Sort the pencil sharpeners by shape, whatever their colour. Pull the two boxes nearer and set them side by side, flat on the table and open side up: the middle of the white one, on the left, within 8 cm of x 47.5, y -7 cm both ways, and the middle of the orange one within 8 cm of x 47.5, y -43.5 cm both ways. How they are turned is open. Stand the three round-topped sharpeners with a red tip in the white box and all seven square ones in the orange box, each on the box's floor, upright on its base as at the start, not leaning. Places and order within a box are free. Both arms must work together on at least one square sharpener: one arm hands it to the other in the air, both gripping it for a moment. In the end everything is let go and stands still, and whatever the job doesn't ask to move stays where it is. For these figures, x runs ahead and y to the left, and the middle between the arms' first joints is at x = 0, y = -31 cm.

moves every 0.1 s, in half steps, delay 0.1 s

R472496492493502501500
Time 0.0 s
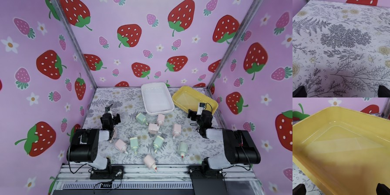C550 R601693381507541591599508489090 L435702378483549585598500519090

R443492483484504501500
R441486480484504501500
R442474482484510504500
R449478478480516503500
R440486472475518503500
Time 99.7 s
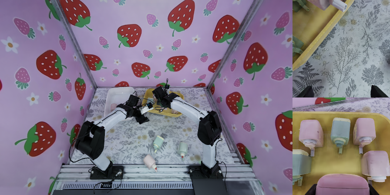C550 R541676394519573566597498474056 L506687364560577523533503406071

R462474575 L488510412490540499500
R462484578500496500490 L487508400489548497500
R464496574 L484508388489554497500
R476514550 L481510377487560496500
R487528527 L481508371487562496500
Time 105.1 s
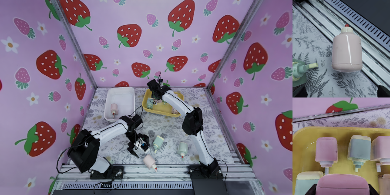C550 R532677410518573566597498476056 L501694305549573453428503430088

L521536445492502503500
R500496500 L530538453
R500496500 L538542462497496497500
R500496500 L532536465497496497500
L531532472496494499500
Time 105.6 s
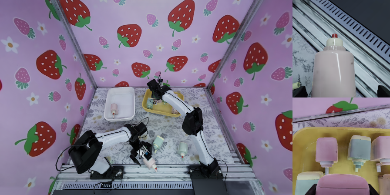C550 R532677410518573566597498476056 L505702294545573449425500433088

L530530482496492499500
L521524484496494499460
L511518489494496500460
L504510496496496501473
L499510493493498504489
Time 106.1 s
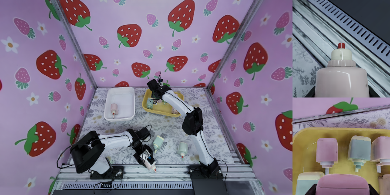C550 R532677411518573566597499476056 L509705291548573451427502432055

L497510492493498504489
L497508492493498504489
L497508492494498503490
L497510492496500504490
R504528501 L496480493496498504490
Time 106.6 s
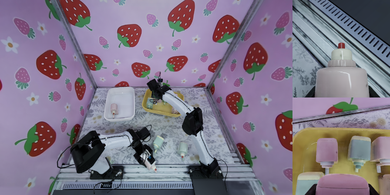C550 R532677411518573567597499476056 L509705291548572450427501431055

R507556504 L494450494496498504490
R507560504 L496444496
R506554503 L497424511497494500490
R499538510507498507490 L492420523496490501490
R494546509507498507490 L486412531494488503490
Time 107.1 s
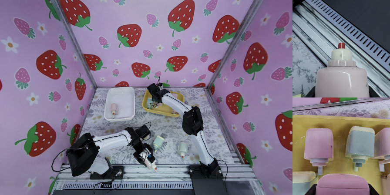C550 R534690410520574564597495475056 L509697293548573451428501430055

R494526506507498507490 L487432524496490501490
R492516509509498508490 L479444533496488501490
R493518510509498508490 L470456544496482501490
R496532504506498506490 L468452564497476500490
R499524501503498506490 L480458548499484496490
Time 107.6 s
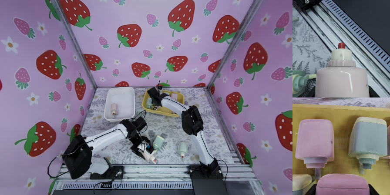C550 R533697411520573565597496475056 L506688301552573456437498422055

R497518503 L479468550499484496490
R497516503 L475476557497480497490
R497522500 L472480574497474497490
R500524497 L482482558497482497490
R500522497 L483484557497482497490
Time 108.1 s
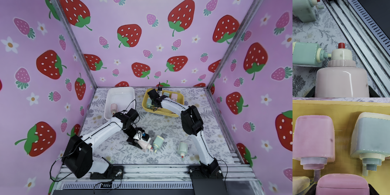C550 R533701411519572566597498475056 L500684316560573468453499412055

R499520499 L479484561497480497490
R497524497 L473482578497474497490
R499524496 L480484562499480496490
R500524494497498500514 L482484561499480496490
R500524494496498501509 L479486564499478496490
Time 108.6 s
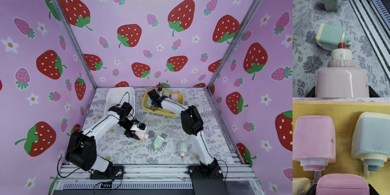C550 R533701412518572567597499475057 L496683328564573476466499406055

R501524493496498501506 L475484579499472496490
R503526492493498499500 L480484562499478496490
R503506483493498499500 L483484562499478496490
R501488473493498499500 L480484568499474496490
R500468469493498499500 L473482586499468496490
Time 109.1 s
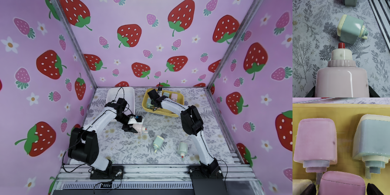C550 R533700412518571568597500475064 L491682340567573486480499402055

R503466472493498499500 L480484568499474496490
R500450455494502500500 L482484569499474496490
R491440435494504503500 L479486572499472496490
R486434418492504503500 L471484589499468496490
R490452431494504503500 L478486571500474497490
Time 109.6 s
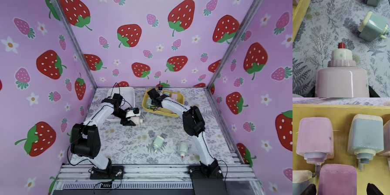C550 R532692406519572567596499474064 L485680355568573498499498400055

R495474422490506501500 L479486572501474496490
R502496412486510500500 L476486575500472497490
R504508394482510499500 L469486591500466497490
R502508412484508499500 L473486575501472499490
R502502409487508501500 L473486578503472500490
